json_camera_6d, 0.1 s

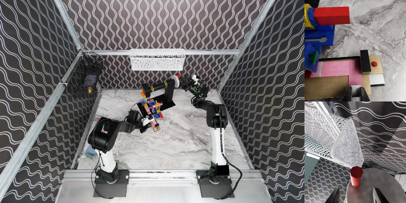R 232 -170 976, -72 -69 11, -16 31 94, 44. L -15 181 961, 74 14 66, 37 73 -57, 11. Camera 900, 0 -63 -78
{"right": {"position": [0.232, -0.170, 0.976], "rotation": [0.677, -0.655, 0.336, -0.160, 0.314, 0.936], "gripper": 0.044}, "left": {"position": [-0.015, 0.181, 0.961], "rotation": [0.565, -0.666, -0.487, 0.369, 0.732, -0.573], "gripper": 0.011}}

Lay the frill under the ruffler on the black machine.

{"right": {"position": [0.232, -0.170, 0.976], "rotation": [0.677, -0.655, 0.335, -0.161, 0.313, 0.936], "gripper": 0.044}, "left": {"position": [-0.014, 0.181, 0.960], "rotation": [0.565, -0.668, -0.484, 0.367, 0.729, -0.578], "gripper": 0.000}}
